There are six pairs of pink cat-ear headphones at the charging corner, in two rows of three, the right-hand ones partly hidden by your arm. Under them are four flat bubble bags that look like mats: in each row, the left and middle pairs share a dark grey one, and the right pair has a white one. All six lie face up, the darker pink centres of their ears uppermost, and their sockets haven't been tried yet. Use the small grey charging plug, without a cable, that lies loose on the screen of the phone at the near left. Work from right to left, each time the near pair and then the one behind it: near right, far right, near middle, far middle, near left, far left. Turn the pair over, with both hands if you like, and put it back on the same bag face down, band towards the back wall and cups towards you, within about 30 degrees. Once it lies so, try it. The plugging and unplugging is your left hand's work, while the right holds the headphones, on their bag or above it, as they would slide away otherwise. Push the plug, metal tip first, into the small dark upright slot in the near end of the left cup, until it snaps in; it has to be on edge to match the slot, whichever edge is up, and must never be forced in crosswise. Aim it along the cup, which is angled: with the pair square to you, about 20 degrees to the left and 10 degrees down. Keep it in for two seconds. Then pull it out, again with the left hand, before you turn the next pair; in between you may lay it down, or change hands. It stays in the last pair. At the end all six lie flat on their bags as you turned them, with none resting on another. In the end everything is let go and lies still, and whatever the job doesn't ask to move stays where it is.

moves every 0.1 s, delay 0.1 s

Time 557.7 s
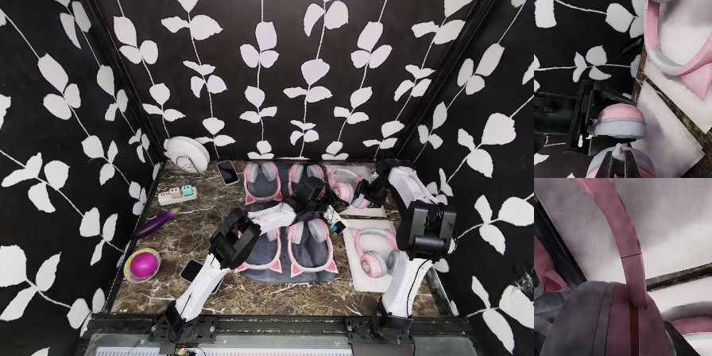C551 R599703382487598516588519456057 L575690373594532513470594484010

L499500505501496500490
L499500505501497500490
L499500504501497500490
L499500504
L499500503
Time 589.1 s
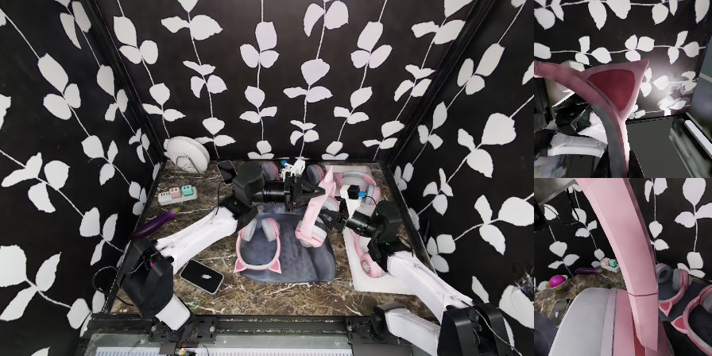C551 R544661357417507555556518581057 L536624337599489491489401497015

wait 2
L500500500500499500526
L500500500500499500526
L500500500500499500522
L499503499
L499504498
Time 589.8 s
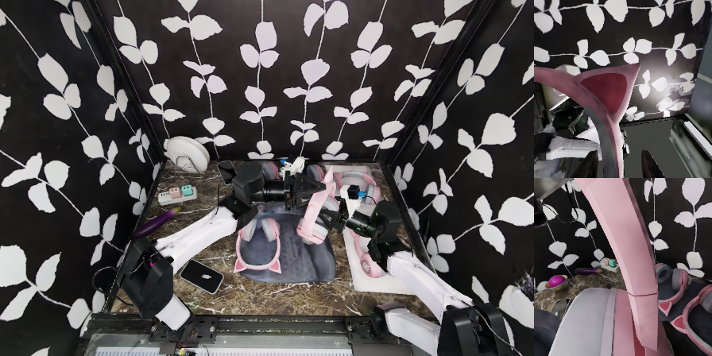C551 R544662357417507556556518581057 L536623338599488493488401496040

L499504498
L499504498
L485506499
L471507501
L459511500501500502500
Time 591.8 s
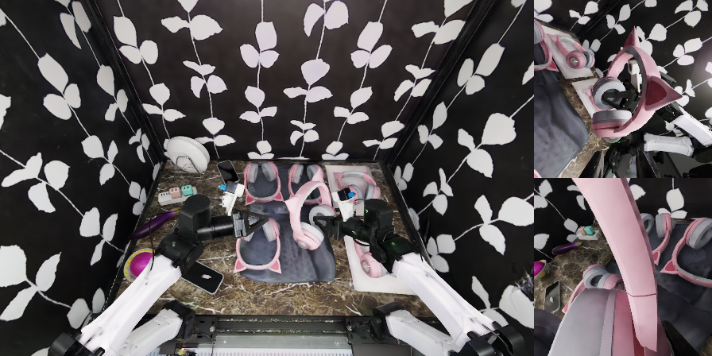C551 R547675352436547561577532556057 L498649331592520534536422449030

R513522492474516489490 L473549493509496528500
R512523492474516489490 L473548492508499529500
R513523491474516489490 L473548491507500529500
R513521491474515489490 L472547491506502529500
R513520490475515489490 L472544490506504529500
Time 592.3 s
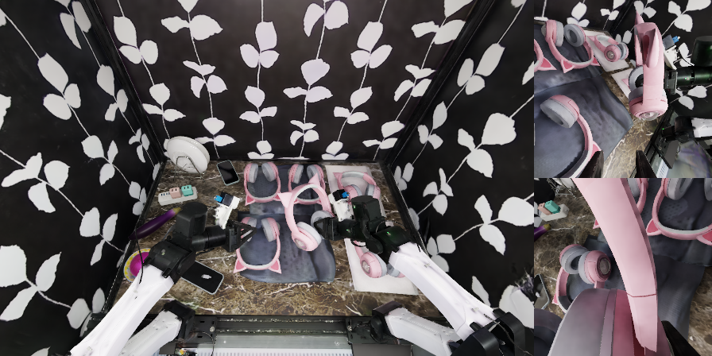C551 R550682349452570553587534535057 L490661329582540542558443441030

R513519489475515488490 L472542489505505529500
R512519488475515488490 L473540488505507529500
R512519487475515488490 L474537488504509529500
R513519487475516488490 L473534488504510528500
R513519485475516488490 L473532488503511528500
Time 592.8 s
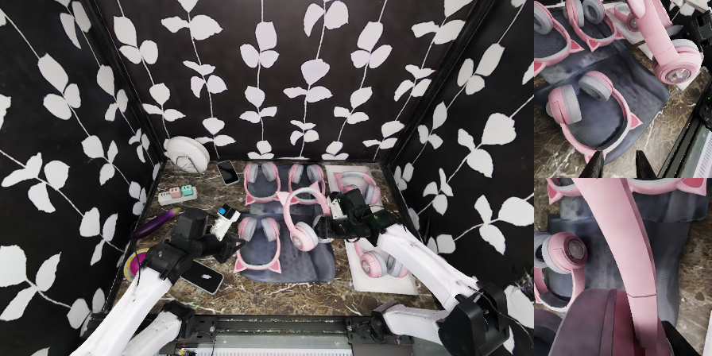C551 R553690346470588537595528511057 L481674326567561542568471433030

R513518484475515488490 L474531489502512527500
R513517483475515488490 L475530489501514526500
R513517483474515488490 L474528489500514526500
R513517482474514487490 L475528488498515525500
R513517480474514487490 L475527488497516525500
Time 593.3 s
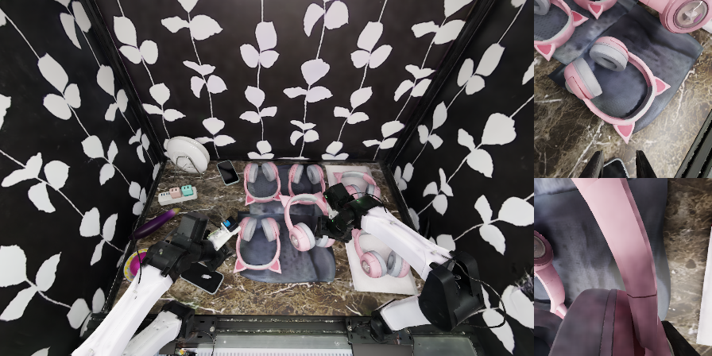C551 R555697343486598514598516488057 L471684323551577538562497422030

R514516479474513487490 L475526488496518524500
R514514479475513488490 L475526487496518523500
R513520480478511489490 L475525487495519522500
R512527481481509491490 L476525486494520521500
R511530482486506493490 L475527485492520521500
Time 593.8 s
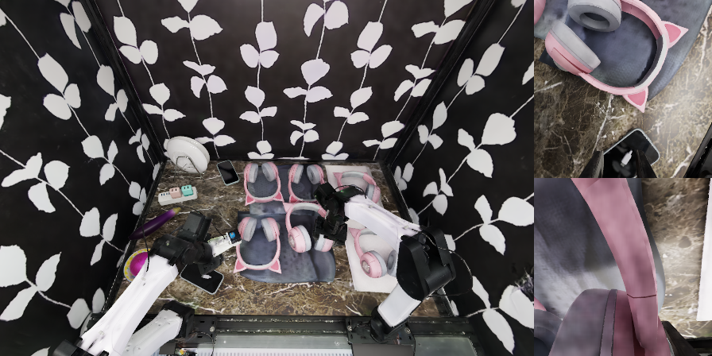C551 R557705340497600493596501473057 L463693322534590528543512411030

R511531484489504494490 L475528483490521520500
R510521486491503495490 L475528482489521519500
R508511489493502496490 L476528481488521518500
R507504490494502497490 L482523481488516514500
R508502488493502497490 L484520481488514512500
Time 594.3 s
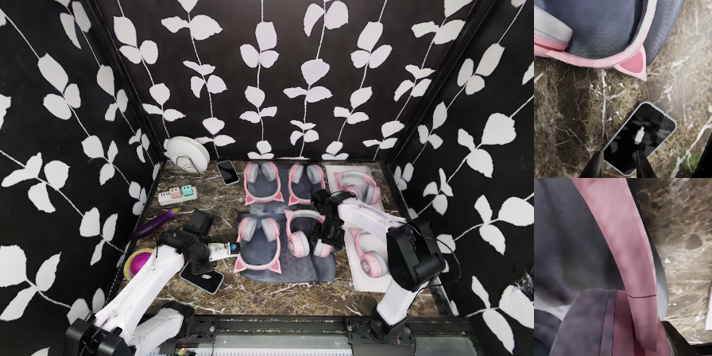C551 R557713339499599488595497470057 L455700321518597517517514402030

R509502487492501496490 L485518482489512510500
R510502486492501496490 L485518481488511509500
R510502486492501496490 L486517481488509508500
R508501487493501497490 L488516481488508507500
R506500490495501497490 L489515481489507507500
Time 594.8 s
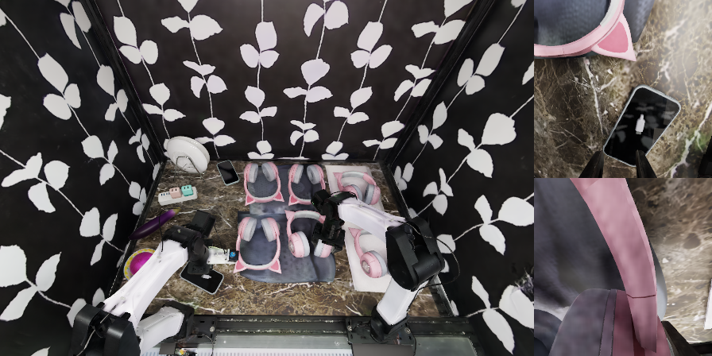C551 R559714337501599485595494469057 L450704320508599510500510401030

R504500493496500498490 L489515481489507507500
R502500496 L489514482489507507500
L491513483489505505500
L493510483490503504500
R499499502 L494508484491501502500
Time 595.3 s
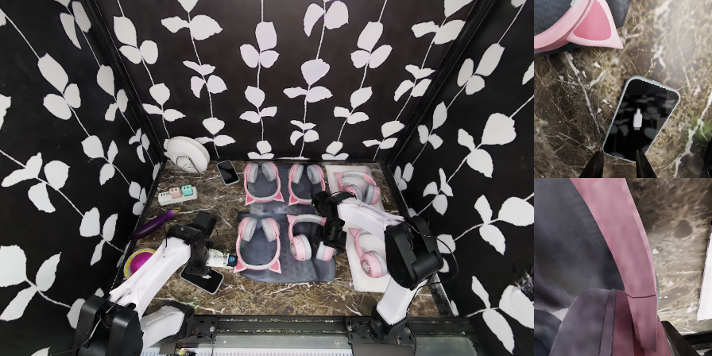C551 R560714335503598481595491469057 L448706320503600507491507401030

R499499502 L495507484492500502500
R499499502 L496507484492499501500
R499499502 L496507484492499501500
R499499502 L497506485492499501500
R499499502 L498504488494499501500
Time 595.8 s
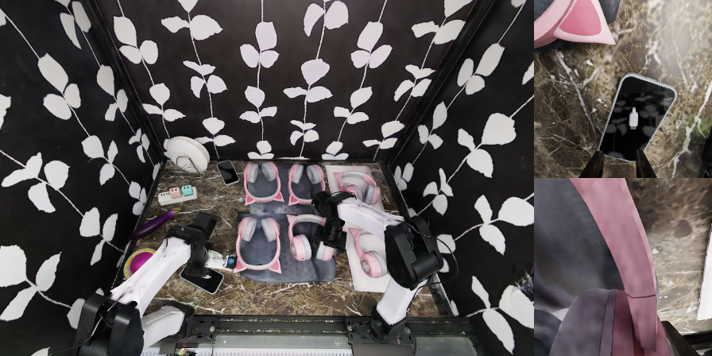C551 R560714335503598481595491469057 L447707318502600504490504401030

R499499502 L500502492496499500500
R499499502 L500501496
R499499502 L501500498
R499499502
R499499502
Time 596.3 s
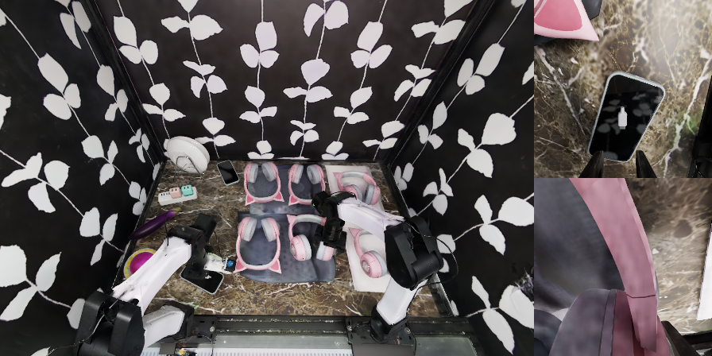C551 R560714335503598481595491469057 L446708316501600499490499400030

hold
hold
hold
hold
hold
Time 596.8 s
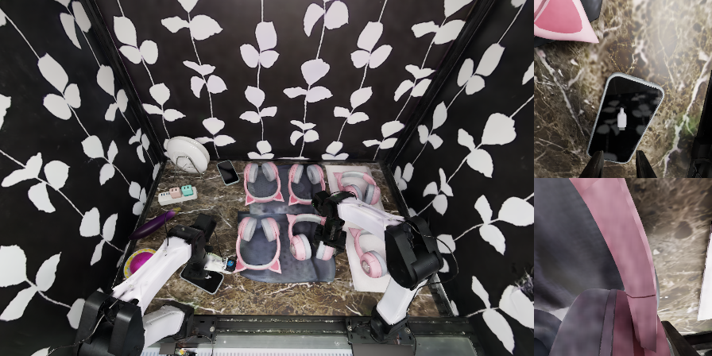C551 R560714336503598481595492469057 L447708316501600499491499400030

R500505500 L500509501
R500509500 L499518500
R500513500 L499524501
R500515499 L500523505502501499500
R501514497 L502516509504502499500
R502513496 L502513510505502499500
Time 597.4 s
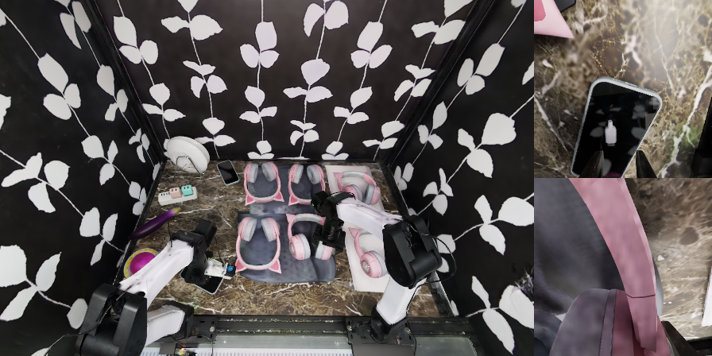C551 R559716337502598482595492469057 L446715313501600495492495400030

R502511496 L502511510505502499500
R502511496 L502510508504502499500
R502510496 L501508507503502499500
R502508496 L501504507503502499500
R502507496 L501502507503502500500
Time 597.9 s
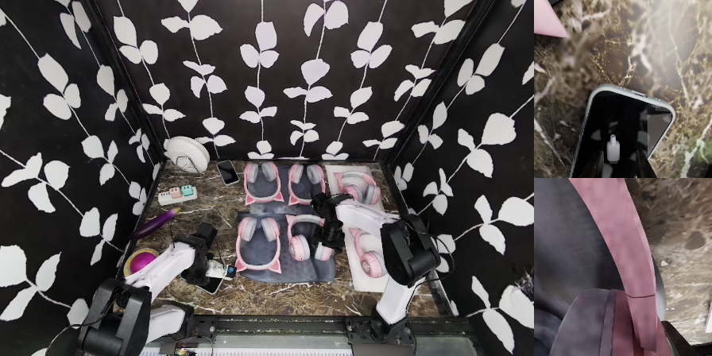C551 R559717337502598482595493469057 L446720314501600497492497400030

R502506495499500500514 L502500506502502500500
R502506495499500499514 L501500504502502500500
R502505496499500499513 L501500504
R502503497 L501500504502502500500
R501502498 L501500504
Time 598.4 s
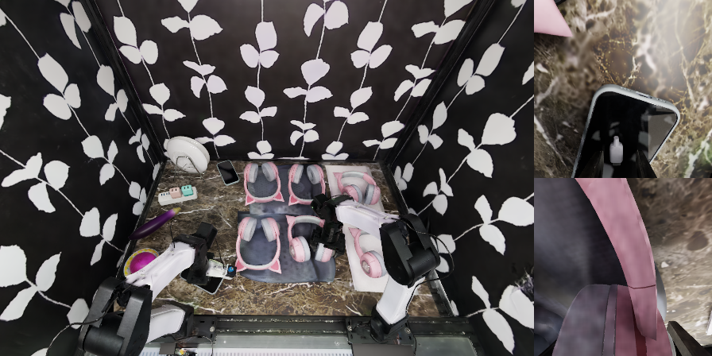C551 R559719336502598482595492469070 L446720315502600498492499400030

R501502498 L500500503
L500503501
L499505501
L499507500
L499508500
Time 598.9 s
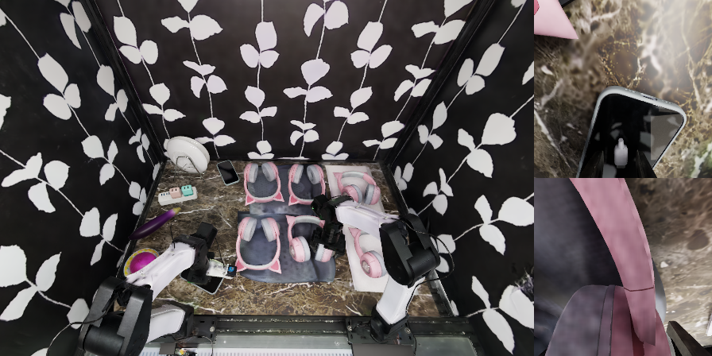C551 R560719336502598482595492469070 L446721315502600499491500400030

L500505500
L500503501
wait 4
L499502500
L499502499
L499502499
L499502499
R500500500500500500460 L499502499500500501484
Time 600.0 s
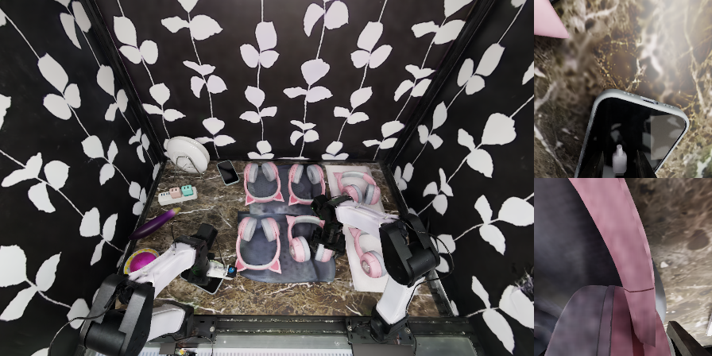C551 R560719336502598481595492469070 L446722315502600499491499400030

R500500500500500500460 L499502499500500501484
R501500499500500500460 L499502499499500501490
R500500500500500500460 L499502499
R500500500500500500460 L499502499
R500499500500500500460 L499502499
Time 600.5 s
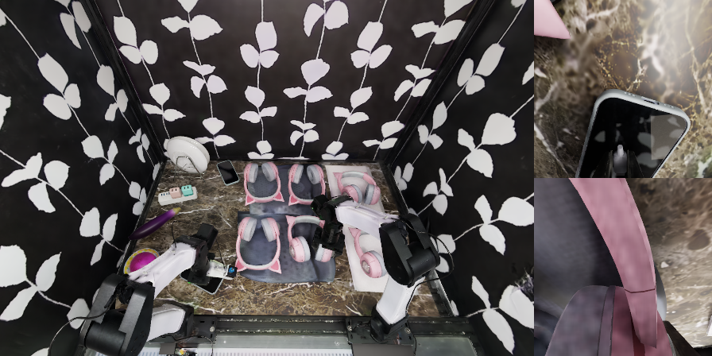C551 R560719336502598482595492469057 L446722316502600499491500400014

L499501499
L499501499
L499502499
L499501499
L499501498
L499501499499500500486
L499502499499500500486
L499502499499500500490
L499501498499500500490
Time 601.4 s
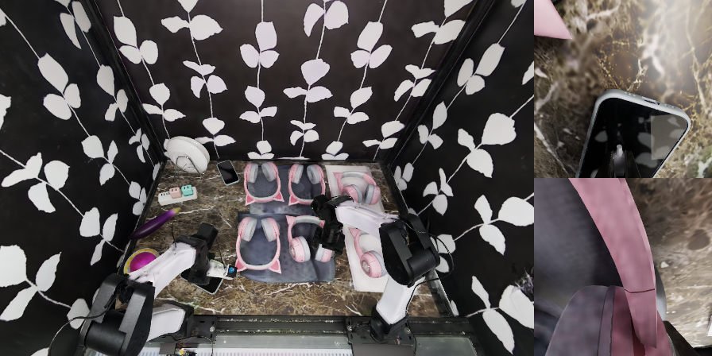C551 R560719336502598481595492469057 L446722316502600499491500400010

L499502498499500500490
R500487500 L500488498
R500475500 L500473498
R503459503500500502490 L511462501504504497490
R505447508501499505490 L522454503509506493490
R513455518501499512490 L535462501512510490490
R520467523500498517490 L541472498512510487490
R515482515499497515490 L531483498507506489490
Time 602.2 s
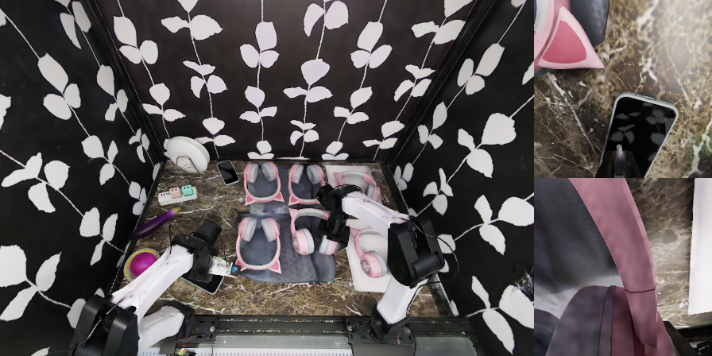C551 R563709339499598480594495468057 L453711317507599509481510402010

R511490515499495515490 L533484502509505488490
R505495516499493517490 L538484505511506486490
R501496515499494515490 L533485505511505488490
R499495512501496511490 L536484506512505486490
R493493506502496508490 L540483507513506485490
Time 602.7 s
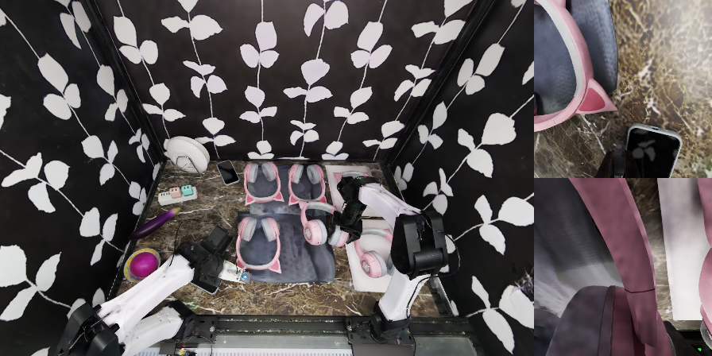C551 R572708345485596477595507468057 L465708316521596518471524408010

R490492503502496507490 L534485506511506487490
R491492504502497506490 L537482508513506485490
R491492504502498505490 L540480510515507484490
R493493504502499504490 L534482508512506486490
R495496502501499503490 L538479510514506485490
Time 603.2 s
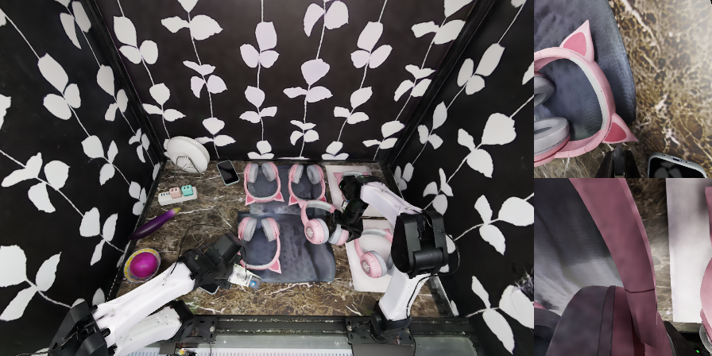C551 R570707346482596477595511471057 L477706316534590525463538415010

R497498500 L542477512516507483490
R499498500 L535480510514505485490
L538477512515506484490
L542474513516507483490
L536477511514506485490
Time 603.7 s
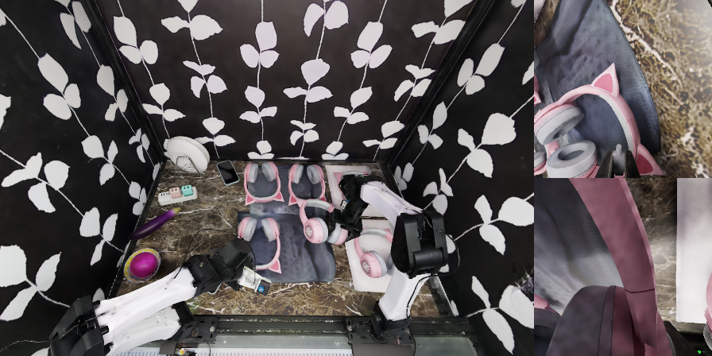C551 R569706346480595477595513472058 L489704317549581531460553425010

L539476512515507484490
L543473513518508483490
L537474511515507485490
L541471511517508484490
L545467512518508481490
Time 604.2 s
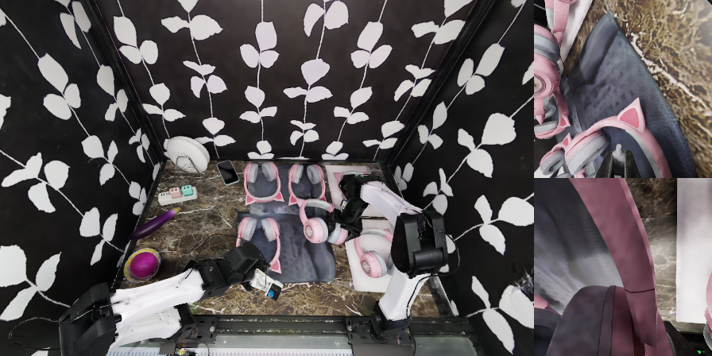C551 R569706346480595477595513472058 L501702319562571534459566437010

L538471510516507484490
L540470510517508483490
L542465510518509481490
L537467508516508483490
L536467507515508483490
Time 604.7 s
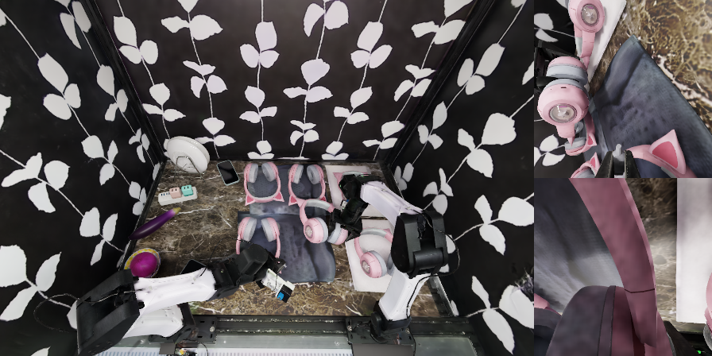C551 R569706346480595477595513472058 L514700321573558536462579452010

L534466505514508483490
L534467504513508483490
L530468503511507485490
L527466503511507485490
L524466503510506486490
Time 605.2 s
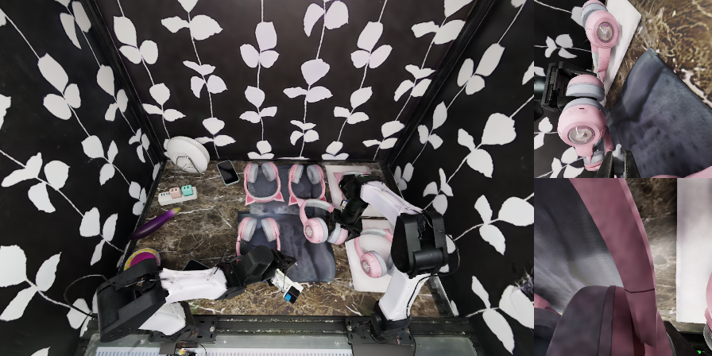C551 R569706346480595477595513472058 L523698322581547535466586463010

L523466503509505486490
L522467503508505487490
L522467503508505487490
L522467503508505487490
L521467503508504487490
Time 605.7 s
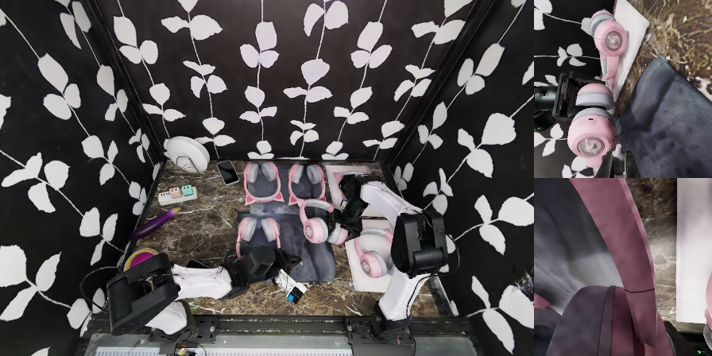C551 R569706346480595477595513472058 L527697323585541534468590469010

L518467503507503488490
L515468502506503489490
L513469503505502490490
L512471503504502491490
L511472503504502491490
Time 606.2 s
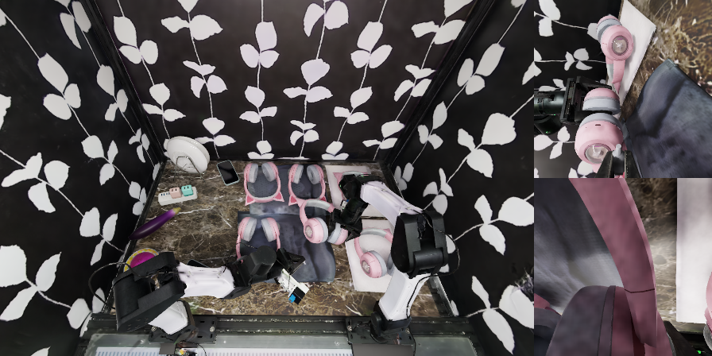C551 R569706346480595477595513472058 L529696323587538533471592473010

L511473503504502492490
L509477502503501493490
L505484501502500495490
L501492500
L500496499
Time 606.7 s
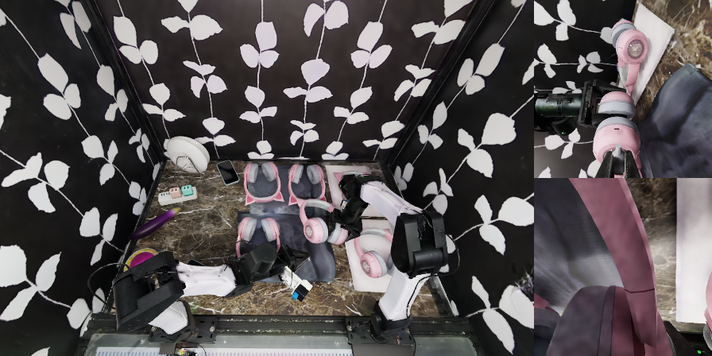C551 R569706346480595477595513472058 L532690324589531533477594476010

L499497500
L499498500
hold
hold
hold
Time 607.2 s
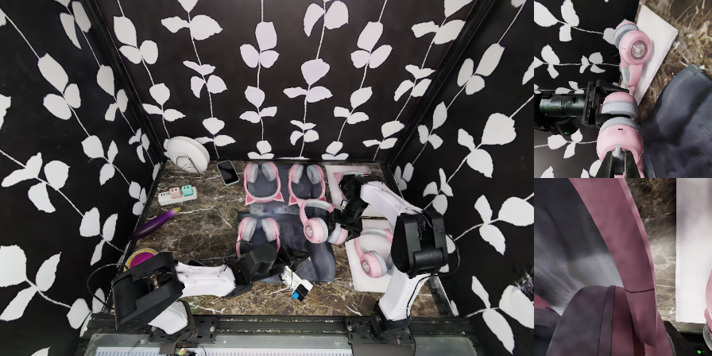C551 R569706346480595477595513472058 L532689324590530533477595476010

hold
hold
L513505505499503499490
L525508509499506499490
L526508509499506498490
L525510509499506498490
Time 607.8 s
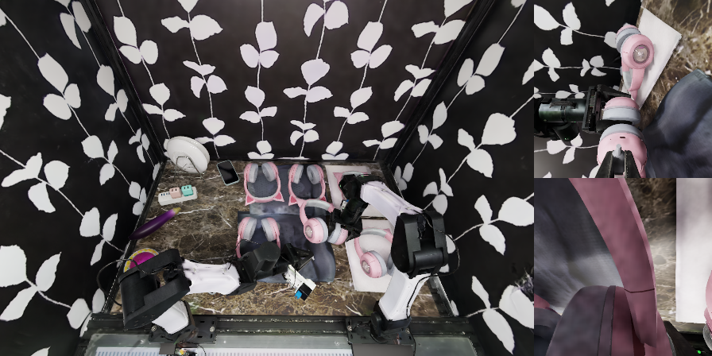C551 R569706346480595477595513472058 L537690325591529530478595476010

L521507508500506498490
L522506509500506498490
L519506508500505498490
L513507506500504499490
L508508507
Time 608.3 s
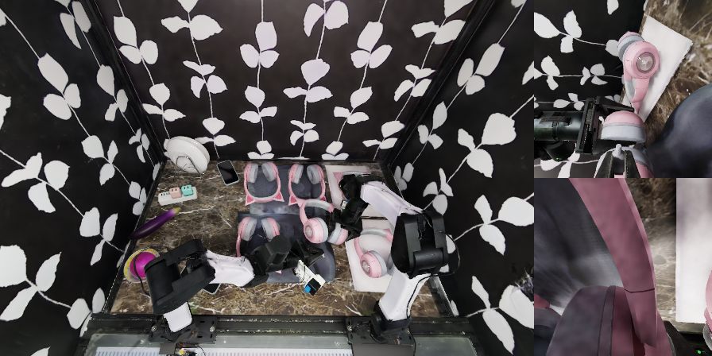C551 R569706346480595477595513472058 L545691327593527524479595476010

L505509509
L504509511
L503510512
L503511512500502501490
L503510511
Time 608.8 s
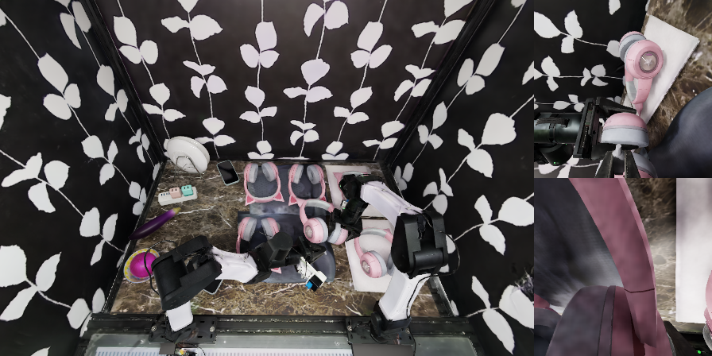C551 R569706346480595477595513472058 L547692330594526522480595476010

L503510508
L502509504
L501509503
L501509503
L501509503
